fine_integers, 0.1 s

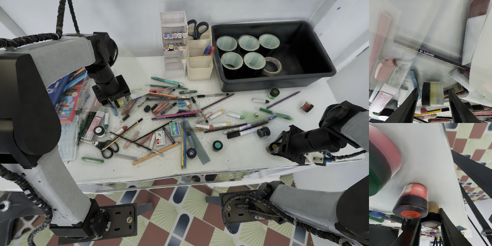R 162 -334 19, 13 22 -97, -87 49 0, 33. L 383 188 23, -2 0 -100, 43 -90 -1, 55. Camera 47 -2 564, 39 -7 -92, -10 -99 3
16165,-33428,1902,-14656,25150,1932,3258,38253,18807,2253,-30590,-6865,248,5463

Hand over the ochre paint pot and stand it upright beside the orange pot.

16164,-33428,1902,-14641,25137,1928,2889,38254,18793,2260,-30583,-6893,248,5163
